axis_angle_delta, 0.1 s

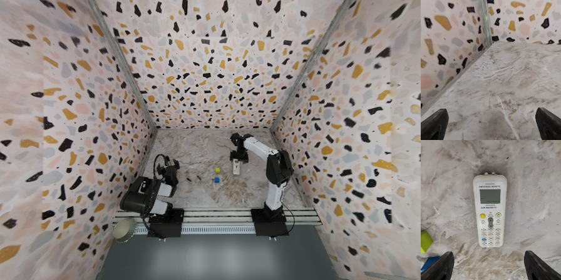R 326 -157 96, -1 -1 -100, -18 -98 1, 77. L 313 351 117, 86 46 -21, 44 -89 -13, 94. Camera -139 49 877, 66 -1 -75, -1 -100 0

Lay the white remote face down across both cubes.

right position: 0.0 0.1 -0.4; rotation: 0.80 0.60 0.08 0.5; gripper: 7.7
left position: 0.0 0.0 0.0
